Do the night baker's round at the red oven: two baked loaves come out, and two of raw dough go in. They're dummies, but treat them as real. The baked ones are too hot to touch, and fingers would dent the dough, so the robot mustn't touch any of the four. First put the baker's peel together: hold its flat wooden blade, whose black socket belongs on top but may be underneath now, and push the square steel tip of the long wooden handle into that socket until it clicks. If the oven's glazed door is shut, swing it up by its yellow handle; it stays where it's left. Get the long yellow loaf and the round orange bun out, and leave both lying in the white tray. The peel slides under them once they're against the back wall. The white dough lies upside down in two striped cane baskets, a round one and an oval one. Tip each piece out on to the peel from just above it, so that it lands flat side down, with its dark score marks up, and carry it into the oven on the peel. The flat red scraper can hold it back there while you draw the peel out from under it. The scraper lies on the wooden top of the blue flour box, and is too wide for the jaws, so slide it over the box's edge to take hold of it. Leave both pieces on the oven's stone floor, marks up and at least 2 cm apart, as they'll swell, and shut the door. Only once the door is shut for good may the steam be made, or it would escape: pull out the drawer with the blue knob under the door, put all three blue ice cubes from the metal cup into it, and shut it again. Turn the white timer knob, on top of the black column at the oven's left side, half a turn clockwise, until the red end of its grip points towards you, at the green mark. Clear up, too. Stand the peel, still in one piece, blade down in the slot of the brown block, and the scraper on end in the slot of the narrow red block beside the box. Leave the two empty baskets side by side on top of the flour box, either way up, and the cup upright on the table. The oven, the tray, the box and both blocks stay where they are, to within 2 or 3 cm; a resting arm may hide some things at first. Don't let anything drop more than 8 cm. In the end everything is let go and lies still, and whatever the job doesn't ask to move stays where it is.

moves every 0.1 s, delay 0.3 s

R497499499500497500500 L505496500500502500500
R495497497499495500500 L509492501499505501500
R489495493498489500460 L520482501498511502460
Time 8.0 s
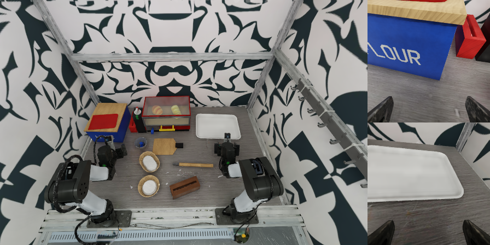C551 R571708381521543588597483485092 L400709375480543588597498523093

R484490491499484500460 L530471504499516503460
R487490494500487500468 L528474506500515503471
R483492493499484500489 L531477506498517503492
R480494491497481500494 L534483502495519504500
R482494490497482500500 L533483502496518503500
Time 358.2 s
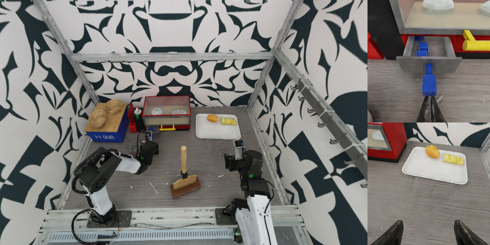C551 R566681350485553583598498519069 L454710386495543590600498506005

L502493525
L502493520
L503493511
L502493505
L502493500
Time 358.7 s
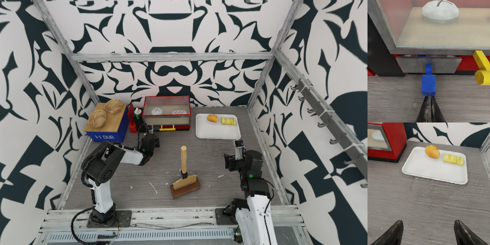C551 R566681350485553583598498519069 L454710397495543590600499507005

L502493496
L501493494
L499493493
L500491492
L501487492503500499500
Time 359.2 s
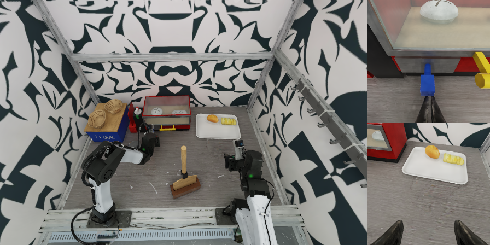C551 R566681350485553583598498519069 L454710397495544590600499506005

L501484492504500499500
L500482494505499499500
L500482497505499499500
L500483499505499499500
L499484500504499499500
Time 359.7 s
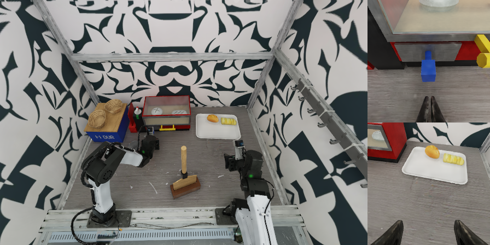C551 R566681350485553583598498519069 L454713393496546589600501504005

L499484500504498499500
L499484501504498499500
L499484500504498499500
L499484501504499499500
L499484501504499499500
L499485501504499499500
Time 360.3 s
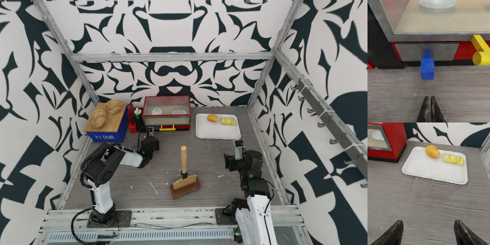C551 R566681350485553583598498519069 L454712393496545589600500504005

L499485501504499499500
L499485501504499499500
L499485500504499499500
L499485500504499499500
L499485500504499499500
L499485501504499499500
L499485501504499499500
L499486501503499499500
L499489500
L499491500
L499492500
L499492500
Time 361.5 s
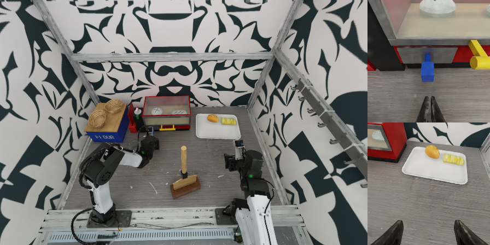C551 R566681350485553583598498519069 L454711393496544590600500504005

L499492500
L495488498500499500500
L492483495498499500500
L483470491494499500531
L477462488489499500531
L469456490484500500517
L467453493479500500500
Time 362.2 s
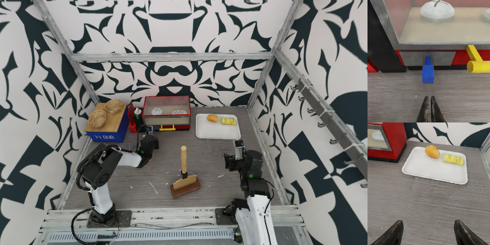C551 R566681350485553583598498519069 L454707392496543590600499504012

L470454500476501501500
L473460501473503502500
L476467505471503502500
L477473508470504503500
L482483514470504503500
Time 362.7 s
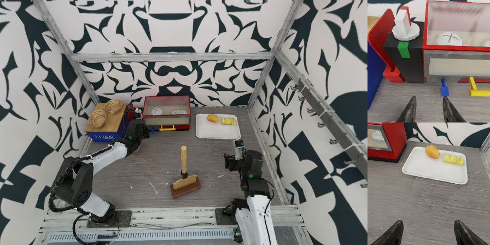C551 R566681350485553583598498519069 L442682394495553585600496508035

L486493514470505503500
L490505508474504503500
L494512501479504502500
L495516496483503502500
L496513496487503502500
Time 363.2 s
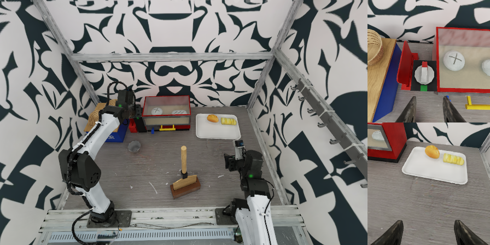C551 R566681350485553583598498519069 L434662408497569572600497508035

L496510500491502502500
L496509501493502501500
L497508503495501501500
L497508504496501501500
L497507504496501501500
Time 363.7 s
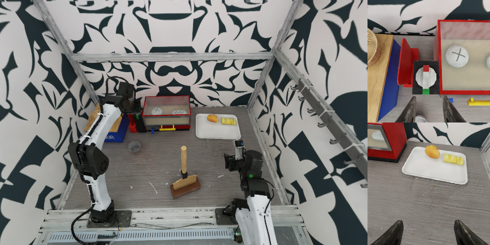C551 R566681350485553583598498519069 L434664410497578562600499506035

L497506505496501501500
L497505503497501500500
L496506500497501500500
L496506497497501500500
L496506497497500501500
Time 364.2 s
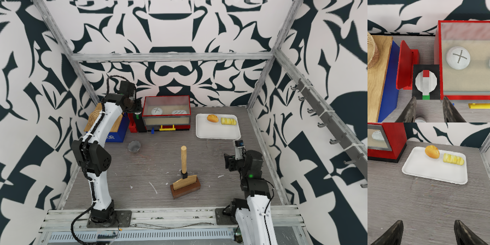C551 R566681350485553583598498519069 L434665413497579561600499506035

L497506497497500501500
L497506497497500501500
L498506497497501501500
L498506497497501500500
L498506497497501501500
L498506497497501501500
L497506497497501501500
L498506497497501500500
L498506497497501500500
L498506497497500500500
L497506497497500501500
L497506497497500501500
L498506497497501500500
L498506497497501500500
L498506497497501500500
L497506497497500501500
L497506497497500501500
L497506497497500501500
L497506497497500501500
L498506497497500500500
L498505498497501500500
L498505498
L498505498
L498504499
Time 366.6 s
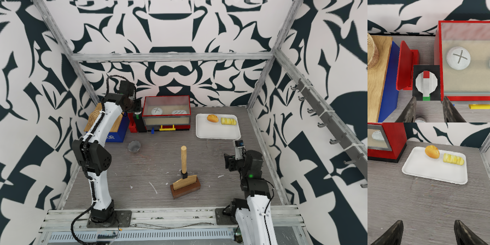C551 R566681350485553583598498519069 L433665413497579561600499506035

L499504499
L498504499
L498504499
L498504499
L499504499
L499506501
L498508502
L498513506
L498517509
L498517510
L498517510
L499514509
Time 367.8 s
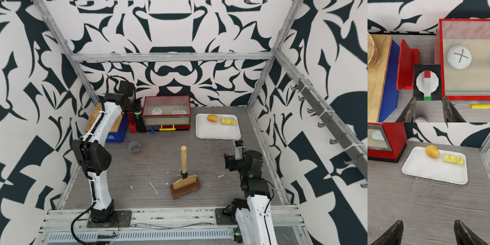C551 R566681350485553583598498519069 L433666413498580560600499505035

L499513509
L499514509
L499513508
L499513507
L498512507
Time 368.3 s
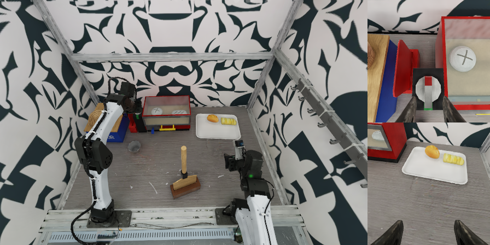C551 R566681350485553583598498519069 L432670416497580560600499505035

L499510506
L498509505
L499508504
L499507503
L499507503
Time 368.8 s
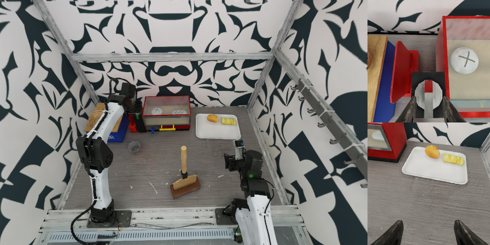C551 R566681350485553583598498519069 L432672417497580560600499505035

L499507503
L499507502
L499507502
L499507502
L499507502
L499507502
L499506502
L499506502
L499505502
L499505502
L499505502
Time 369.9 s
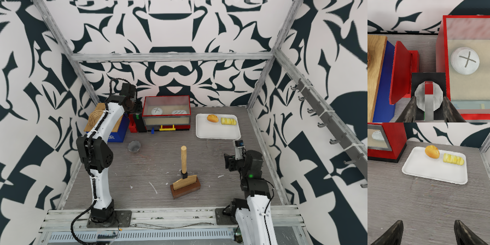C551 R566681350485553583598498519069 L432673417498580560600499505035

L499505502
L499505502
L500505502
L500505502
L500504502
L500502501
L500501501
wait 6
L499500501500499500473
L500499501500499500473
